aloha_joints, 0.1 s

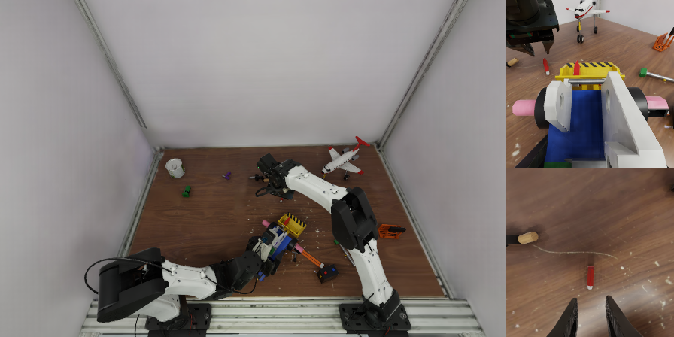R joints 37 128 111 -57 21 57, 426 -51 76, 39 -15 -91, -38 -93 -1, 30. L joints -70 81 20 37 -25 -10, 195 -3 98, 69 -62 -38, -67 -74 1, 72. Camera -110 37 879, 64 3 -77, 1 -100 -4
[-1.217, 1.416, 0.347, 0.652, -0.439, -0.181, 0.78, 0.652, 2.240, 1.929, -1.002, 0.369, 0.990, 0.33]

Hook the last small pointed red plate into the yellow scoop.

[-1.217, 1.416, 0.347, 0.652, -0.439, -0.181, 0.67, 0.652, 2.240, 1.929, -1.001, 0.370, 0.990, 0.33]
